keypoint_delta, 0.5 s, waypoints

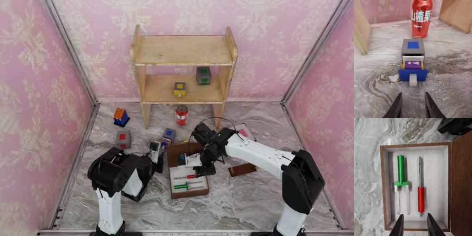R 76 777 355, -36 93 -10, -11 6 99, 33. L -87 846 483, 33 34 88, 94 0 -35, 32. Camera 883, 0 77 64, 100 1 0

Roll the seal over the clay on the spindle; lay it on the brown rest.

R499494497490499506487493515 L500500500504500498496500502
